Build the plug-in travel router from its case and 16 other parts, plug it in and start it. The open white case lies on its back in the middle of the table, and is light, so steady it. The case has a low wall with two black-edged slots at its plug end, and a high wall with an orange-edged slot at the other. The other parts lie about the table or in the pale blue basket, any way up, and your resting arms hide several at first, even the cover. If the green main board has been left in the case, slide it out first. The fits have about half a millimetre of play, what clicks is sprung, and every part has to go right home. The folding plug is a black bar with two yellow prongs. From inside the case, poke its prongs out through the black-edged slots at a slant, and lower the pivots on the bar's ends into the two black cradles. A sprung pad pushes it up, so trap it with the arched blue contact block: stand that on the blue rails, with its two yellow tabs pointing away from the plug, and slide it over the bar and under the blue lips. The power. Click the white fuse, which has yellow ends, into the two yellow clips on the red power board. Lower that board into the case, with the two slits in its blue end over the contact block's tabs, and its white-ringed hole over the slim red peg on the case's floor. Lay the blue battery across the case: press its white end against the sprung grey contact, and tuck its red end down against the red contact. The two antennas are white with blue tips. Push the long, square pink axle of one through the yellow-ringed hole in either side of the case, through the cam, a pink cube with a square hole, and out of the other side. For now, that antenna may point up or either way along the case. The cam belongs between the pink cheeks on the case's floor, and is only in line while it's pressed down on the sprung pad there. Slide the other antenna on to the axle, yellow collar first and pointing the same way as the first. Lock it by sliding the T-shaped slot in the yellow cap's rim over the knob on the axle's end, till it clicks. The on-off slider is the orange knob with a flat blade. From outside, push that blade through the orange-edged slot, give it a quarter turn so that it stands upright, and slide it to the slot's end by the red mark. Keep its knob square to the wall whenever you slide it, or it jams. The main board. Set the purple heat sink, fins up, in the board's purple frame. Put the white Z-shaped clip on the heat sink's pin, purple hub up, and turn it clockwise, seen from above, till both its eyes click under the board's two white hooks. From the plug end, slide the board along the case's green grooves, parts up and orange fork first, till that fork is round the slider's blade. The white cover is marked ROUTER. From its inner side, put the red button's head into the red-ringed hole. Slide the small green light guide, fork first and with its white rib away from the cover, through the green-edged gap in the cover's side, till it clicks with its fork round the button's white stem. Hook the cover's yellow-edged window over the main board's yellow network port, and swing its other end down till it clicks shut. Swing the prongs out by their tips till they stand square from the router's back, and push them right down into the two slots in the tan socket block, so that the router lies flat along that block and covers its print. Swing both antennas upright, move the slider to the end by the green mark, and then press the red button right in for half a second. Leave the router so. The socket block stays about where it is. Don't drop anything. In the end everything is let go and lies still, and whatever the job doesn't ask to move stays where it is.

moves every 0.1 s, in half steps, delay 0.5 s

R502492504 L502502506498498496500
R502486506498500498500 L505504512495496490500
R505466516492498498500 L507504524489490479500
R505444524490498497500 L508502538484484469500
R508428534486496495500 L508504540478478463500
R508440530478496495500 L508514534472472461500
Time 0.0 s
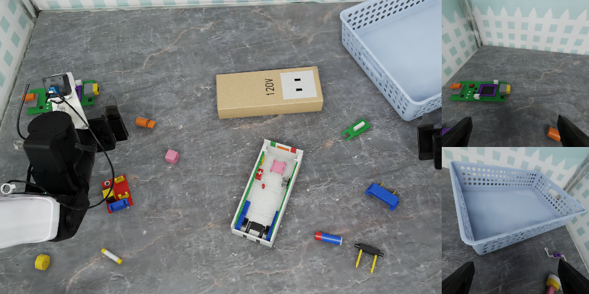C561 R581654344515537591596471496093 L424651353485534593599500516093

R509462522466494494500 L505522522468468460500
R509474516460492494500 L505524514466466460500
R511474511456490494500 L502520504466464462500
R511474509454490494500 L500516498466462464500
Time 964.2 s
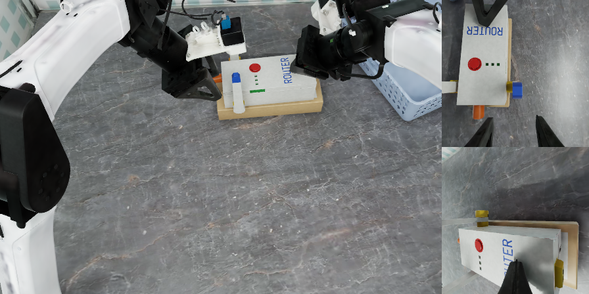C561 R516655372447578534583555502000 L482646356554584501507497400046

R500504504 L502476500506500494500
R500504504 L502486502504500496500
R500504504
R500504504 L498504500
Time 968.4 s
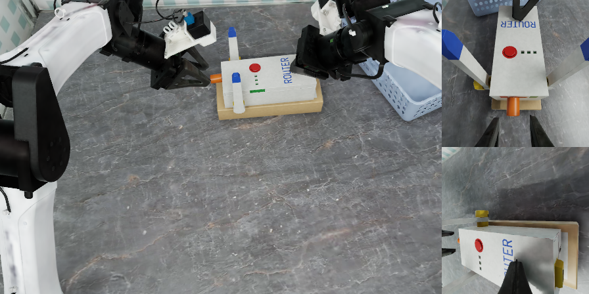C561 R516655372447578534583555502000 L476656370573568505507500400033

R502508502 L504502500
R506510502 L510508499
R508512502 L514514501
R508514502 L516516499
R508514502 L514520499
R508512502 L512526497
R508512502 L512532497
R508512502 L508532496
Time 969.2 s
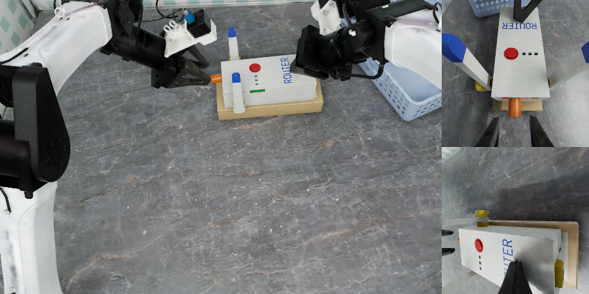C561 R516655372447578534583555502000 L477655370574567505507500400033

R508512502 L506534494
R508512502 L504534494
R508512502 L502530492
R508512502 L502528492
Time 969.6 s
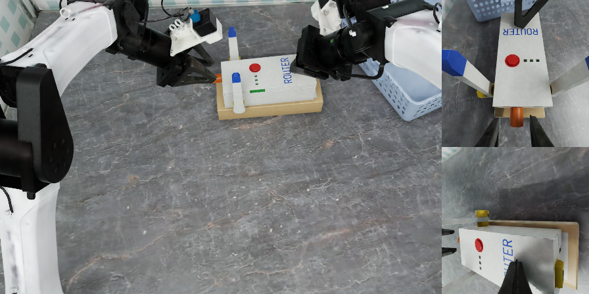C561 R516655372447577535583556503000 L479655371574567506506502400033

R508512502 L502528492
R508514502 L500526492
R508512502 L500526492
R508512502 L498526492
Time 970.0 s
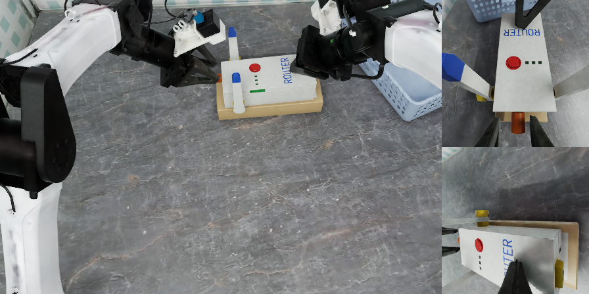C561 R516655372447577535583556503000 L481656371574566506506502400033

R508514502 L498522492
R508512502 L498516496
R508512502 L498506498
R508512502
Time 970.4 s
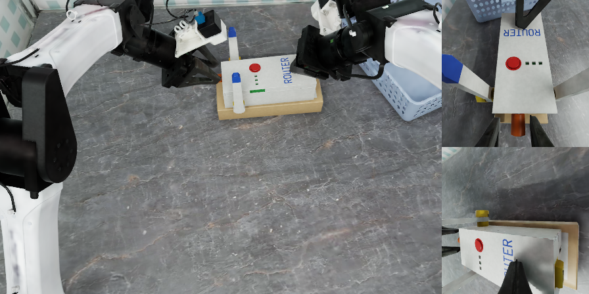C561 R516655372447577535583556503000 L481657371574566506506502400033

R508512502
R508512502
R508512502
R508512502 L500500500500500500494
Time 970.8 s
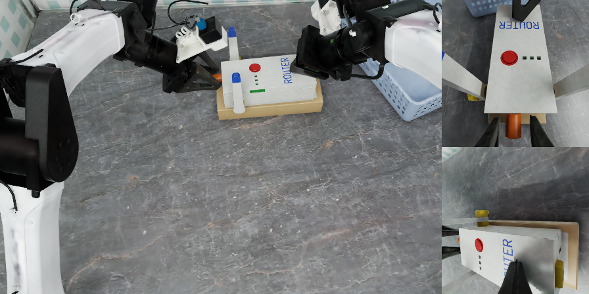C561 R516655372447577535583556503000 L481659370574567505506500400033

R508512502 L500498500500500500494
R508512502 L500498500500500500488
R508512502 L500498500500500500488
R508512502 L500498500500500500488
R508512502 L500498500500500500490
R508512502 L500498500500500500491
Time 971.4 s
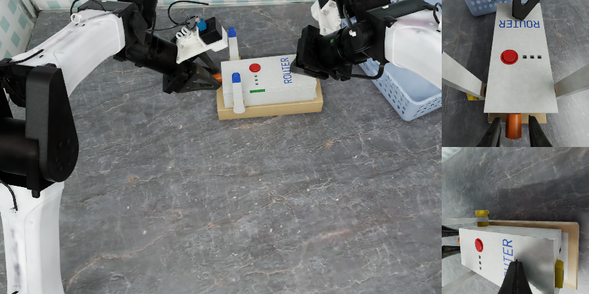C561 R516655372447577535583556503000 L481660370574567505506500400029

R508512502 L500498500500500500492
R508512502 L500498500500500500495
R508512502 L500498500500500500504
R508512502
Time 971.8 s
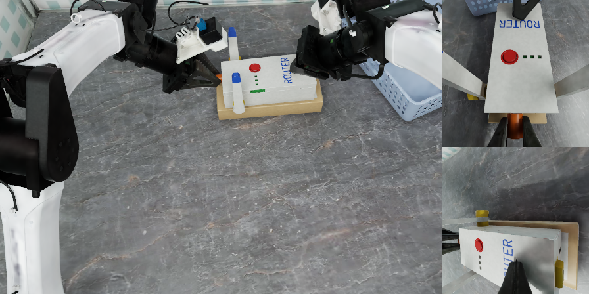C561 R516655372447577535583556503000 L481660370574567505506500400016

R508512502
R508512502
R508512502
R508512502 L500498496
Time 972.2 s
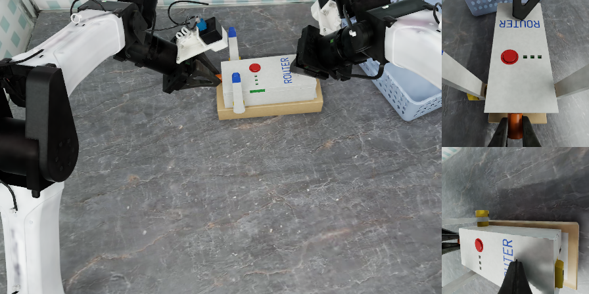C561 R516655372447577535583556503000 L481660370574567505506500400015

R508512502 L500498494
R508512502 L499498490
R508512502 L501500486
R508512502 L499500484
R508514502 L501498482
R508512502 L501498478
R508512502 L501498474
R508512502 L501498474
R508512502 L501498476
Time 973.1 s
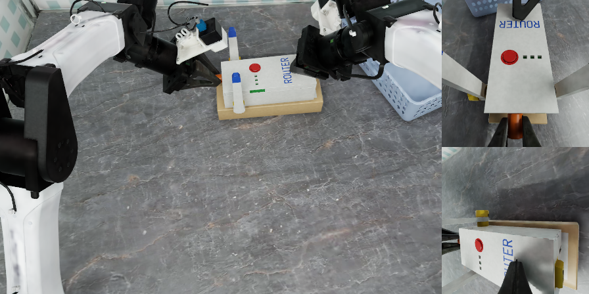C561 R516655372447577535583556503000 L481660370574567506507501400015

R508512502 L501498480
R508512502 L501498482
R508512502 L501498484
R508512502 L501498484
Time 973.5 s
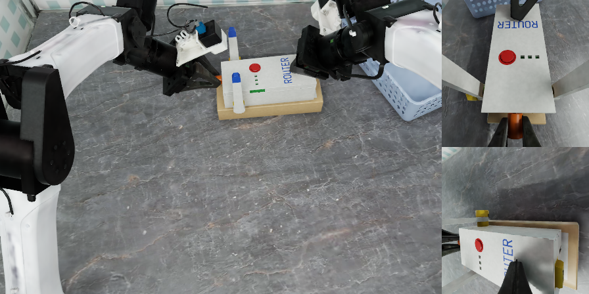C561 R516655372447577535583556503000 L481660369574566507507502400015

R508512502 L501498486
R508512502 L501498488
R508512502 L500498492
R508512502 L500498496
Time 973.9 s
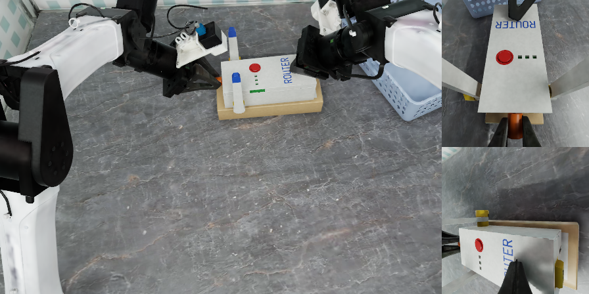C561 R516655372447577535583556503000 L481660368574566507507502400015

R508512502
R508512502
R508512502
R508512502
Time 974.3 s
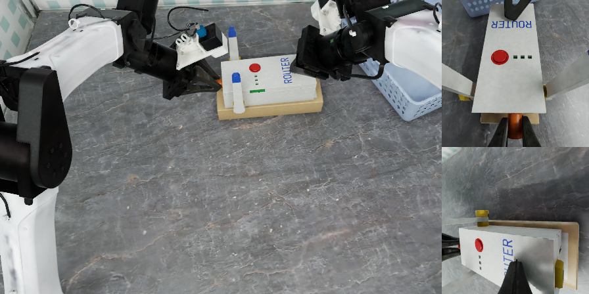C561 R516655372447577535583556503000 L481660367574567506507501400015

R508512502
R508512502
R508512502
R508512502 L500498496
R508512502 L500498496
R508512502 L500500494
R510512503 L500500496
R508512504 L500500496
R510512503 L500498498
R510512503 L500500498
R510512503
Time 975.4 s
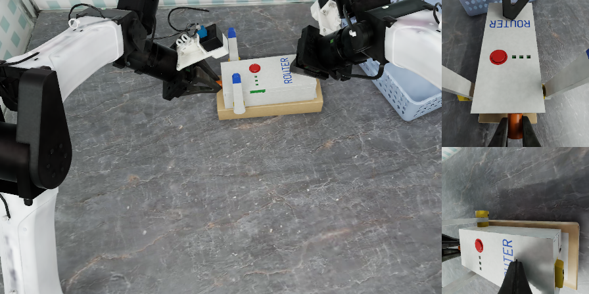C561 R516655372447577534583556503000 L481660366574567505507500400015

R510512503
R508512504
R510512503
R510512503
R510512503
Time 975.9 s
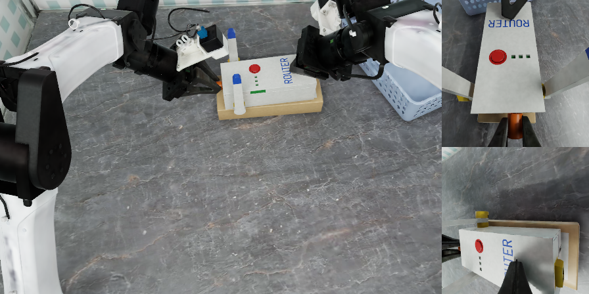C561 R516655372447577534583556504000 L481660366573568505507500400015

R510514503
R510514503
R510512503
R508512504
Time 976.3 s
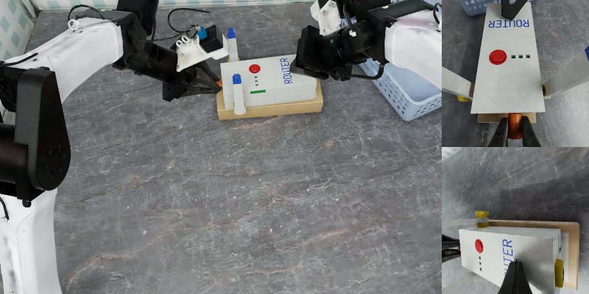C561 R516655372447577534583556504000 L481660366574568506507501400015

R510512503
R510512503
R510512503 L502498498498500498521
R510514503 L502500498498500498521
R510512503 L502496504502500498514
R510512503 L503490518510500497500
R510514503 L503490518510500497500
R510512503 L503490518510500497500
R510512503 L503490516508500498500
R508512504 L503492516508500500500
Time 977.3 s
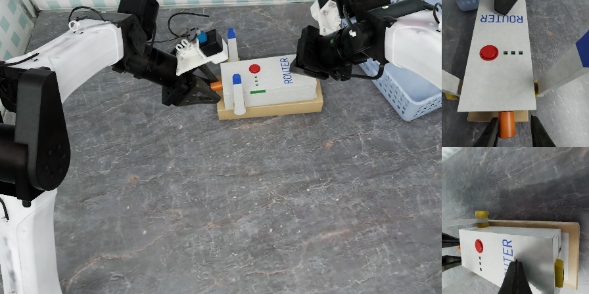C561 R516655372447577534583556504000 L481661363573568502506496400035

R510512503 L493486516508500500500
R510512503 L483482517508498500500
R506508502 L471474512
R502504500 L462468506
R498494500502502498500 L446458501504498498500
R496484500 L442454497
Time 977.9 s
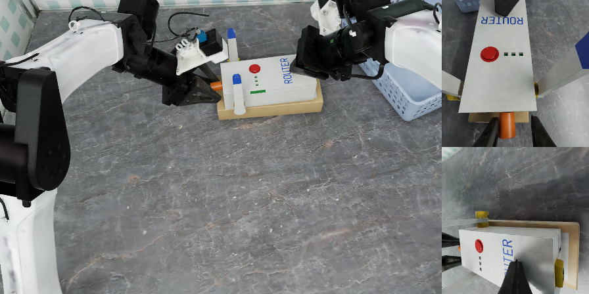C561 R516655372447577534583556504000 L481660364574567503506497400035

R496484502 L456464494504500496500
R494476502 L462472492502502494500
R492470502502502502500 L469478490502502494500
R492466504 L469482488
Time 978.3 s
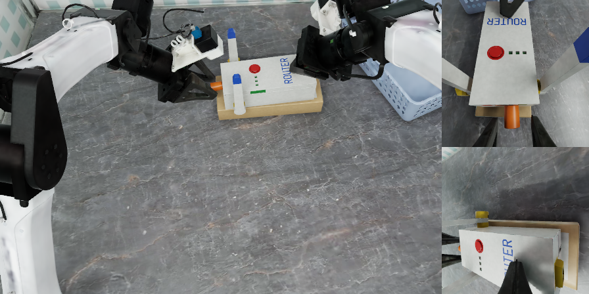C561 R516655372447577534583556504000 L478658365574567504507498400035

R490464509506500506500 L469482490500500496500
R491462511508502506500 L475484487
R489456513510502505500 L479490487498500496500
R487450513510502507500 L481494487
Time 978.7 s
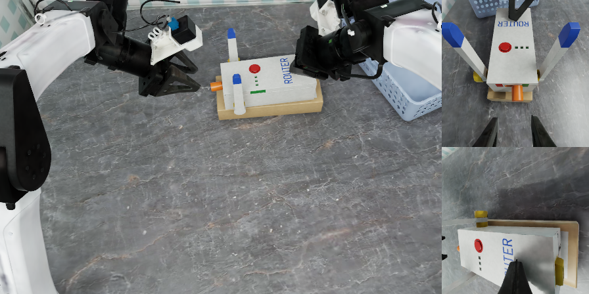C561 R516655371448579534584554503000 L471653366576565507509500400035

R487444513510502507500 L481494487
R487442513510500507500 L483496487
R485440515512502507500 L487500487
R485438521515502509500 L491502486
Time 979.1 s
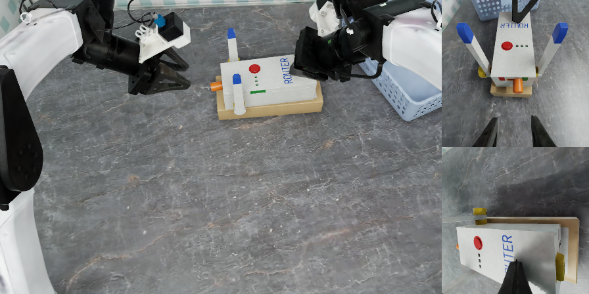C561 R516655370449579533584553502000 L468651365577563508510501400036

R487438525517502511500 L491502488
R487438525517502511500 L491502488
R487438527517502511500 L491502488
R487438527517502511500 L491502490
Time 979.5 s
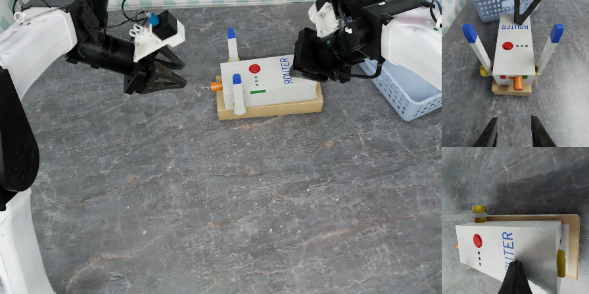C561 R515655369450581531585553501000 L466650365578562508510501400036

R487438527517502511500 L496500492
R488440529519502511500 L498500496
R488442531519502511500
R490442531521500509500
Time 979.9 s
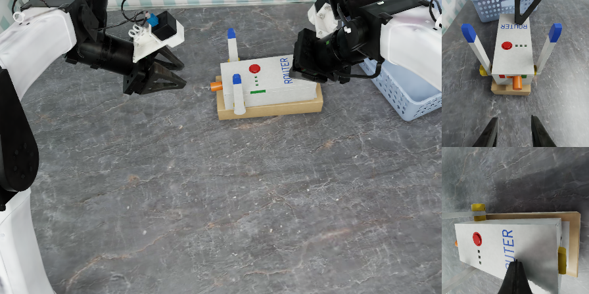C561 R515655369450581530585552501000 L466650365578562508509501400036

R490446529521500509500
R491456523516500507500
R495466512512500505500
R496472506508498504500
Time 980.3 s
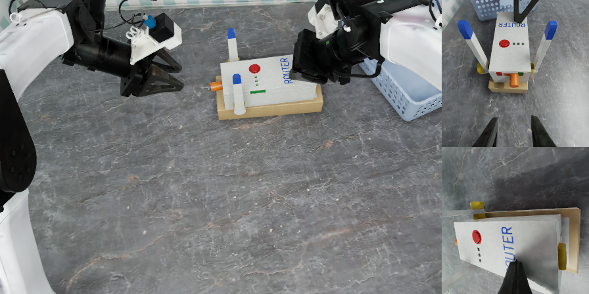C561 R515655368450582529585552499000 L465650364578562507509500400036

R498480502
R500492500
hold
R502504498
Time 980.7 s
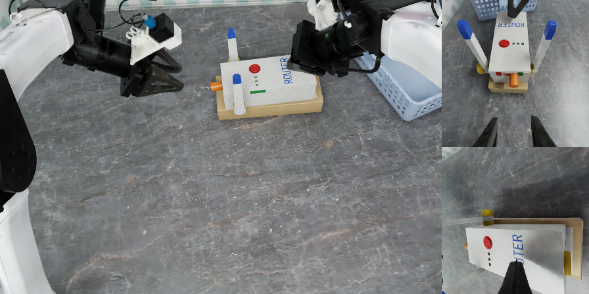C561 R514651371449579534584554502000 L465650364578562507509500400036

R502504498
R502506500
R502504500
R502504498
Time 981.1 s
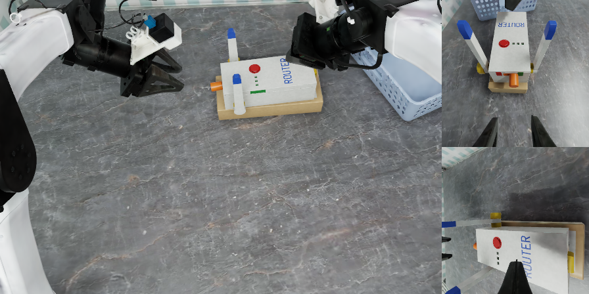C561 R514648372447577537583555504000 L465650364578562507509500400036

R502506498
R502508496
R502508496
R494508498
R486508501498496498500
R472508503500490496500
R458512506502484494500
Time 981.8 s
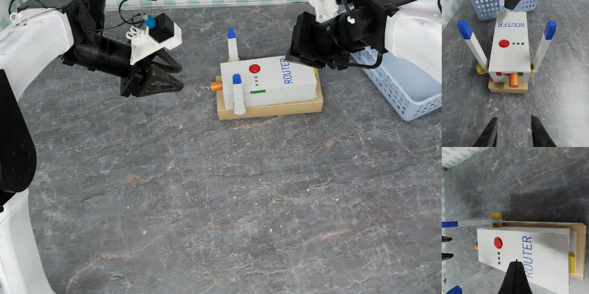C561 R514647372447576537583555505000 L465650364578562507509500400036

R448530503498480492500
R450548497493478488500
R456554494491482488500
R464550494491484488500
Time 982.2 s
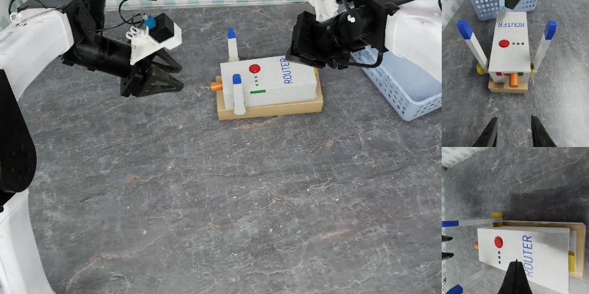C561 R513646372447576537583555506000 L465650364578562507509500400036

R476546493491490490500
R482546495494494492500
R488550495492496494500
R486552497492498494500
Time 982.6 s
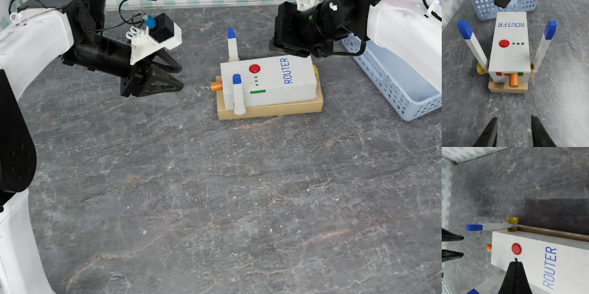C561 R505643374445576535583553516000 L465650364578562507509500400036

R488552499492498494500
R486550499494500494500
R486548499494500494500
R486546501496500496500
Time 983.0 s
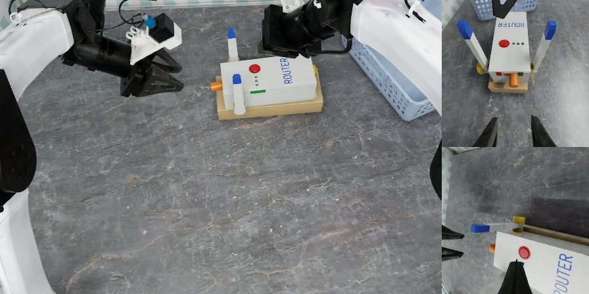C561 R501644374444577532583552521000 L465650364578562507509500400036

R490548505496502496500
R492546504496502496500
R494544506496502496500
R496546504494502494500
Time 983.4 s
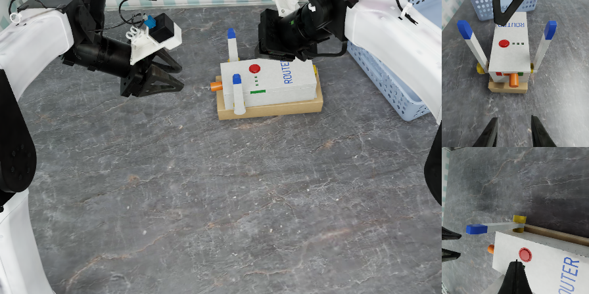C561 R500646374445577531583551521000 L465650364578562507509500400036

R496544504494502494500
R496542504494502496500
R496538500496502496500
R498534500496504496500
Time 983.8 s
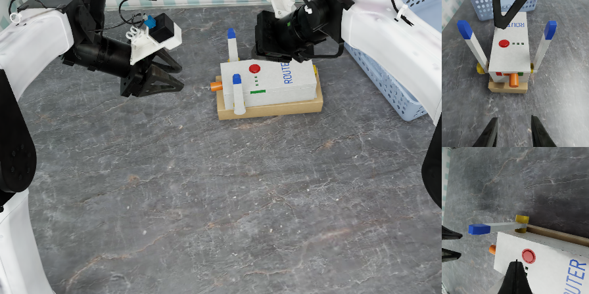C561 R498647373444577530583551522000 L465650364578562507509500400036

R500524500
R502518500
R504514500
R504510500
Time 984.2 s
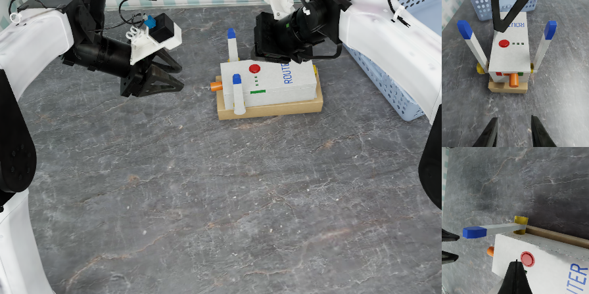C561 R498649374444578530583551522000 L465650364578562507509500400036

R502504500
hold
hold
hold
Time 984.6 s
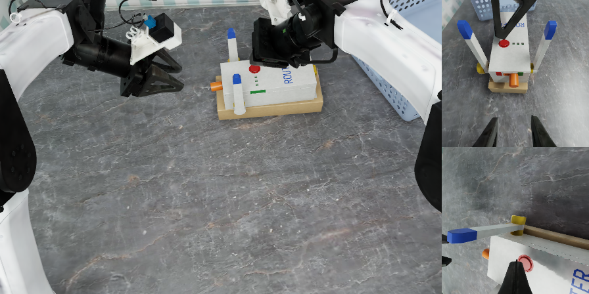C561 R498651374446579530584550521000 L465650364578562507509500400036

R500502500
R500504500
R500508500
R498512500
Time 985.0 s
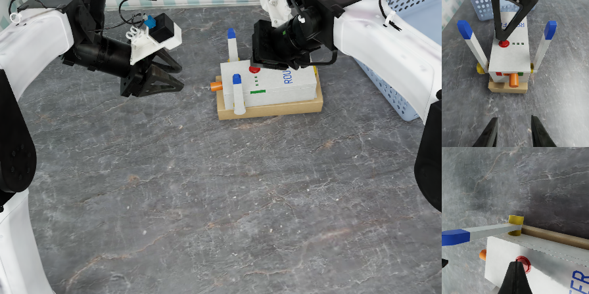C561 R498652374446579530584550520000 L465650364578562507509500400036

R498514500
R498514500500498500500
R500516498498498498500
R500518496
R502516496496500498500
R504522494494500496500
R505524490492500494500
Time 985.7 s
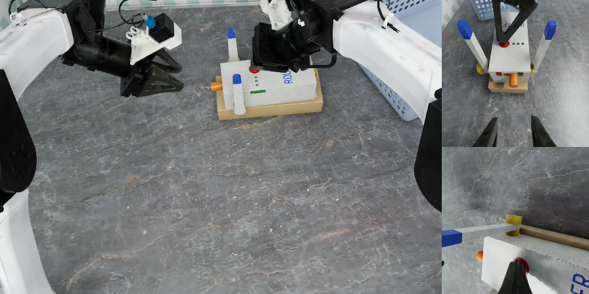C561 R498654374446579529584550519000 L465650364578562507509500400036

R505526490492500494500
R505526490492500494500
R505528488492500494500
R505528488492500494500
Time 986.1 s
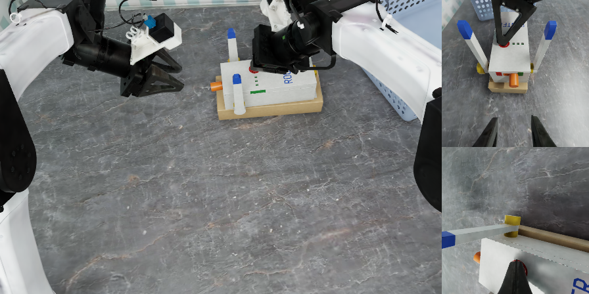C561 R498655374446579529584550520000 L465650364578562507509500400036

R505528488492500494500
R505526488492500494500
R505526488492500494500
R505526488492500494500
R505526488492500494500
R505524488492500494500
R505524490492500496500
R505524490492500496500
R505522490492500496500
R505522490494500496500
R505522490494500496500
R505522490492500496500
R505522490492500496500
R505522490492500496500
R505522490492500496500
R505522490492500496500
R505524490492500496500
R507528488492500494500
R511530489492500494500
R515534489492500494500
R515532489492500494500
R515532489492500494500
R515532487492500494500
R515532487492500494500
R515534489492502494500
R515532489492502492500
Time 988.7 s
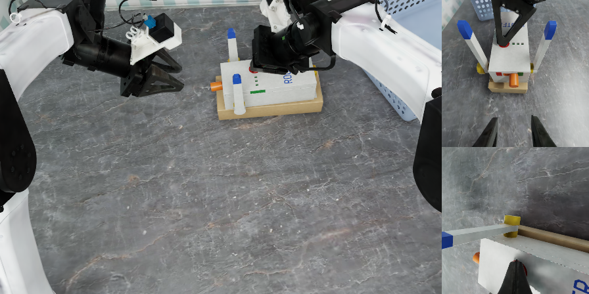C561 R498655374446579529584550520000 L465650364578562507509500400036

R515532487492502492500
R515532487492502492500
R515532487492502492500
R515534487492502492500
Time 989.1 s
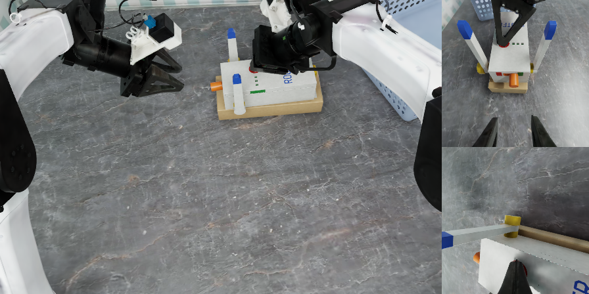C561 R498655374445579529584551520000 L465650364578562507509500400036

R515532487492502492500
R515532487492502492500
R515532487492502492500
R515532487492502492500
R515532487492502492500
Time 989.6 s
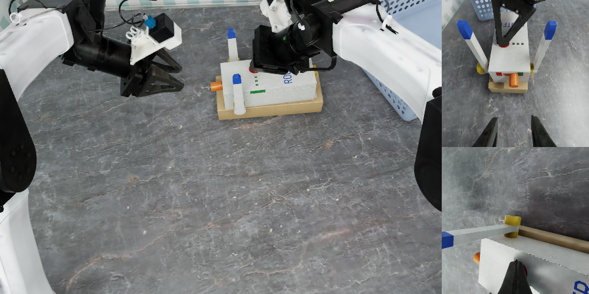C561 R498655374445578529584551520000 L465650364578562507509500400036

R513528489492502492500
R514524491494502494500
R510514495496500496500 L498500498500500500540
R508504498498500498500 L496498496500500500540
R510488499 L485490481500500502535
R512472501500500498500 L474480465500500506515
R514456501 L461470442499500510508
R516440501 L452458428499500516500
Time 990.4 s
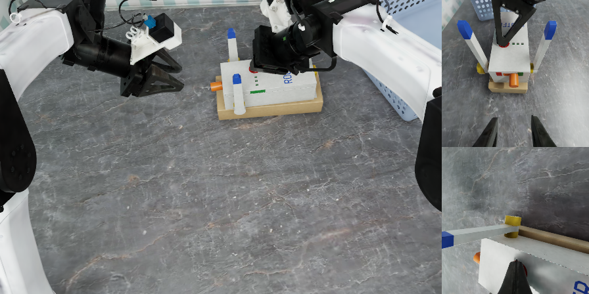C561 R498655374445578530584551520000 L465650364578562507509500400045

R514440503 L463470444499500514500
R518428505508498504500 L463478442497502514500
R524416507512498505500 L461486438495502516500
R542404504516498507500 L463494440493500514500
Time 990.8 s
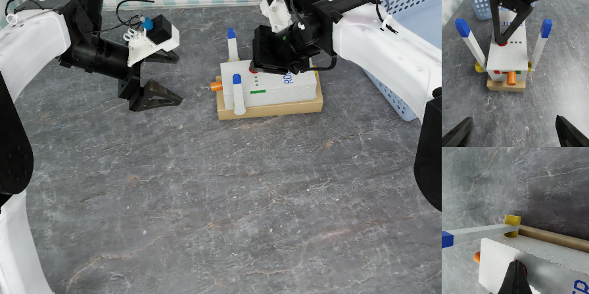C561 R498655374446579528584551519000 L464649362578563507509500400089

R560392497516500507500 L469492450495500512500
R571384484519500509500 L480496467497502510500
R571374482521498509500 L489506477494502508500
R555370483527496513500 L491510480494502506500
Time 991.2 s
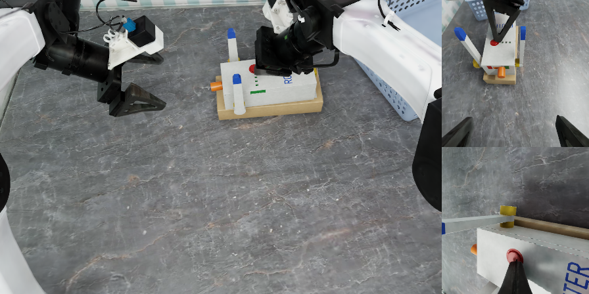C561 R500655371449582524586549516000 L458642355575566509510502400089

R539368484529494514500 L491508484494500506500
R533374478529494516540 L491508486496500504500
R531378478531494516540 L493508486496500504500
R535382476531494516540 L493506488
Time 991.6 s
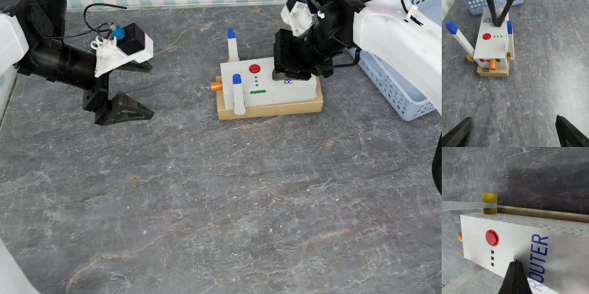C561 R510655367452585520588547512000 L455640349572569508510502400089

R533382480533494518540 L495502490
R518386497533494518540 L498498494
R512392499533494518525 L498498498
R506398500533492518509
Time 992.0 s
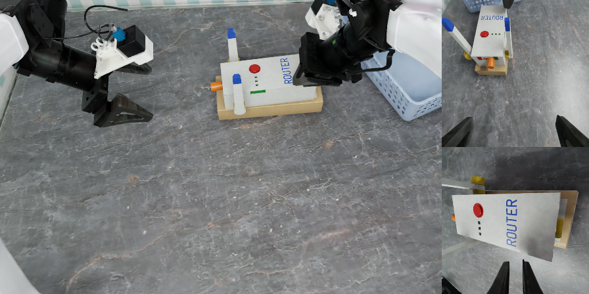C561 R519651360453586519588545511026 L455640349571570507509501400089

R510402493531494516500
R508398500533494516500
R501398512533494516500
R499402514533494516500
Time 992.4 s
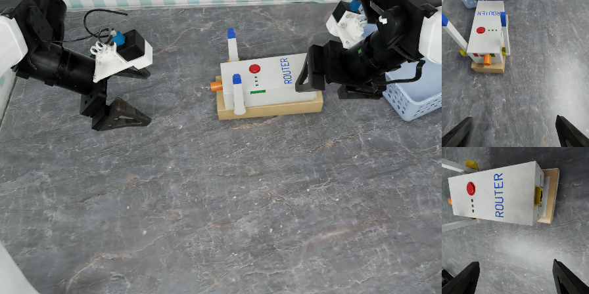C561 R525648353453586519588546510084 L454641347570571507509500400089

R499406512531494516500
R502406508531496516500
R502404508531496516500
R502402508531496516500
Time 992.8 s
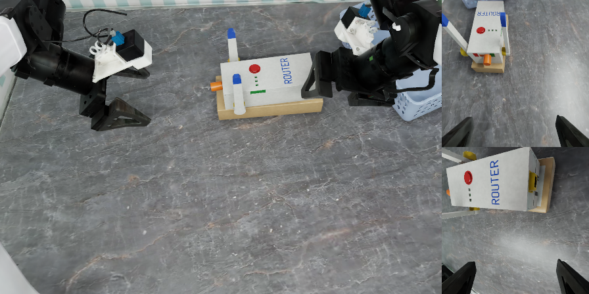C561 R528647349453586518588546511089 L454641347570571507509500400089

R499404512531496516500
R497408514531496516500
R493410516531496514500
R491412521531496514500
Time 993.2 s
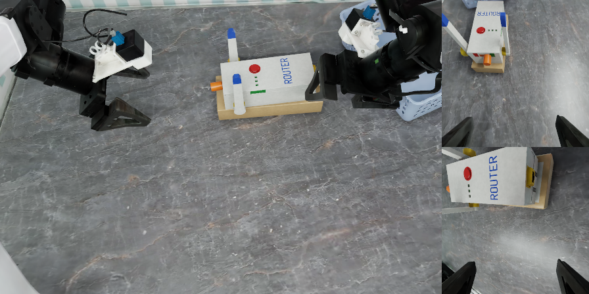C561 R530647347453586518588546511089 L454641347570571507509500400089

R491410523531496514500
R491410523531496514500
R493416520529496514500
R493432516523496511500
